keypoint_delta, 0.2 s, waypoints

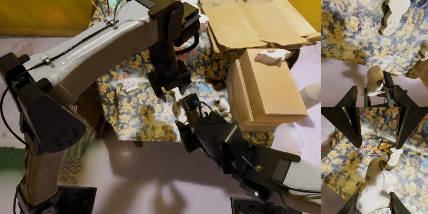R 59 442 175, -40 58 71, 87 0 50, 44. L 26 408 241, 20 96 -18, 92 -12 38, 52. Camera 551, -2 90 44, 100 3 0

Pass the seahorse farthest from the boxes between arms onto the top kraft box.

R555456512525500521521500501 L439497496494504507480504522
